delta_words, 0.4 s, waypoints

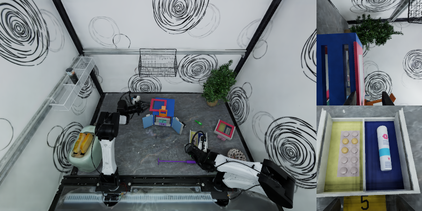R 279 863 329, 17 73 66, 97 -1 -24, 69. L -69 728 609, 95 -2 30, -1 -100 -3, 30. Camera 888, 0 77 64, 100 -1 0

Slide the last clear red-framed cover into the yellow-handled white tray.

R left 2 down 8 away 2 tipnear 1 ccw 2 tipleft 1 open 1 L right 12 down 12 away 8 tipnear 1 ccw 1 close 1
